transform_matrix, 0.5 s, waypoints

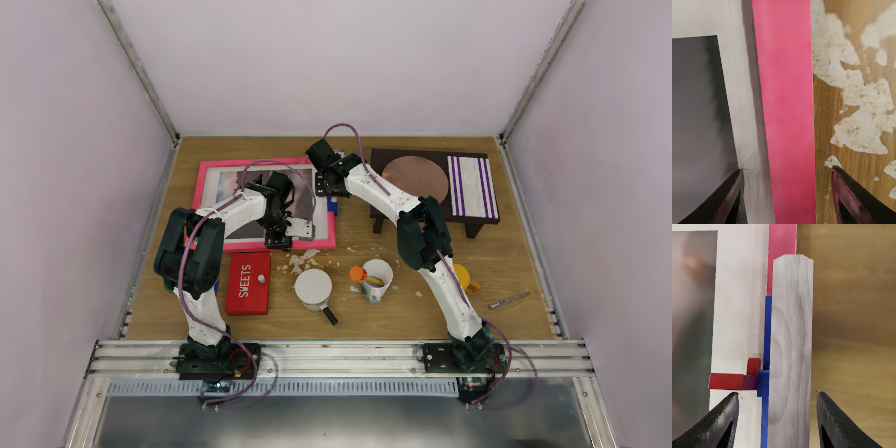R 469 27 76, 48 8 -87, 6 -100 -6, 34. L 312 153 29, 3 -19 -98, -100 1 -3, 38. Camera -173 16 950, 51 0 -86, 0 -100 0
right matrix: 0.876 0.063 0.478 0.469 0.027 -0.996 0.082 0.027 0.482 -0.059 -0.874 0.076; gripper: 0.034
left matrix: -0.011 -1.000 0.026 0.312 -0.983 0.006 -0.186 0.153 0.186 -0.028 -0.982 0.029; gripper: 0.038

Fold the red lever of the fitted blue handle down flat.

right matrix: 0.862 0.045 0.505 0.458 0.014 -0.998 0.064 0.016 0.507 -0.048 -0.861 0.121
left matrix: 0.036 -0.999 0.014 0.310 -0.980 -0.038 -0.195 0.161 0.196 -0.007 -0.981 0.077; gripper: 0.044
